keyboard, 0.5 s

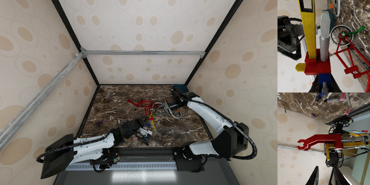R 137 538 281, -89 41 -19, 32 27 -91, 27. L 63 586 259, 73 17 66, -34 93 14, 13. Camera 793, 1 76 65, 100 -1 0

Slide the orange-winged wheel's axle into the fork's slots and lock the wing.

R> d35 f28 w38 i15 q2 l7 z5 L> r1 x13
